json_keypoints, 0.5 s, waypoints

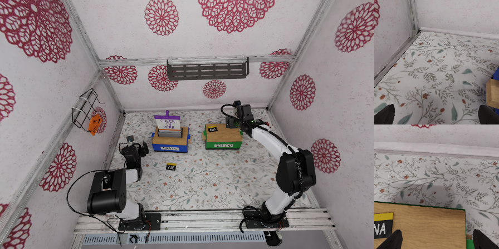R 485 -212 186, 75 4 -66, 6 -100 1, 77. L 387 375 99, 91 25 -34, 27 -96 -1, 92. Camera -115 52 888, 64 1 -77, -2 -100 -3
{"right": {"points": [395.9, -217.4, 266.0, 482.3, -164.2, 185.8, 488.5, -260.5, 186.7]}, "left": {"points": [278.7, 344.9, 140.3, 402.4, 321.1, 99.1, 372.3, 429.4, 99.9]}}

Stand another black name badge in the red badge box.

{"right": {"points": [435.2, -115.4, 276.7, 491.7, -52.7, 177.2, 506.1, -153.8, 174.2]}, "left": {"points": [278.7, 344.9, 140.5, 402.4, 321.3, 99.4, 372.4, 429.6, 100.1]}}
